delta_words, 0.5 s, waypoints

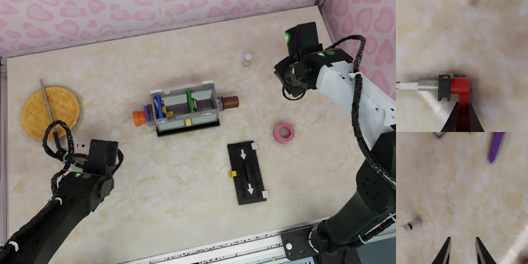R 266 680 362, 10 92 38, 56 26 -78, 29. L -297 746 95, -43 87 26, 52 0 85, 11. Camera 767, 0 96 28, 100 0 0

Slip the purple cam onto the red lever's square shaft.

R right 68 down 23 away 23 tipaway 1 cw 11 tipright 20 close 2 L right 0 tipaway 0 close 11
